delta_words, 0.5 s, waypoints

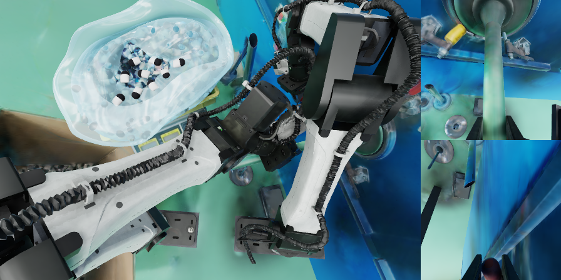R 247 551 316, 30 92 -25, 86 -14 48, 19. L 170 447 131, 79 61 4, 25 -26 -93, 21. Camera 1071, -3 95 32, 100 4 0

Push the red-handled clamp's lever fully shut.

R right 8 up 5 away 5 tipaway 1 ccw 1 tipright 1 close 19 L right 4 up 6 away 3 tipaway 1 tipright 1 open 36
